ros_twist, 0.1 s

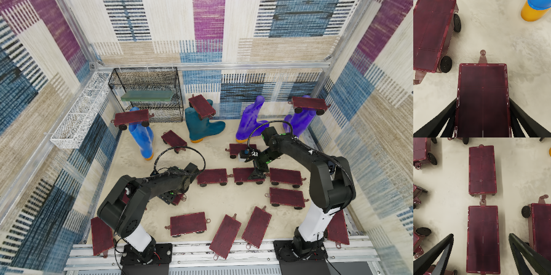R 323 -139 98, -4 58 -82, 100 1 -4, 92. L 254 252 41, 28 51 -81, 88 -47 1, 75. Camera -114 57 879, 63 0 -78, -2 -100 -2

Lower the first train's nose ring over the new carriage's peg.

right_twist: {linear: {x: -0.001, y: 0.110, z: 0.000}, angular: {x: 0.00, y: 0.00, z: 0.00}}
right_gripper: {position: 0.093}
left_twist: {linear: {x: 0.009, y: 0.001, z: 0.073}, angular: {x: -0.06, y: -0.06, z: 0.00}}
left_gripper: {position: 0.064}
